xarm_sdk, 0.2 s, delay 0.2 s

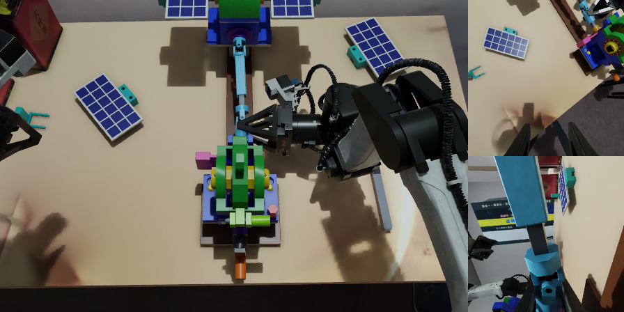R 414 -22 92, 5 100 -5, -1 -5 -100, 24. L 301 280 308, 29 -38 -88, -57 -81 16, 39. Camera 12 -7 856, 41 0 -91, -1 -100 -1
right.set_servo_cartesian([414.0, -22.0, 92.4, -92.8, 0.7, -3.1])
right.set_gripper_position(215)
left.set_servo_cartesian([301.0, 280.2, 308.2, 169.7, -26.4, -30.4])
left.set_gripper_position(356)

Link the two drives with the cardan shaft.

right.set_servo_cartesian([409.0, -19.6, 93.9, -92.4, 0.5, -1.6])
right.set_gripper_position(0)
left.set_servo_cartesian([301.0, 280.1, 308.0, 169.7, -26.3, -30.4])
left.set_gripper_position(358)
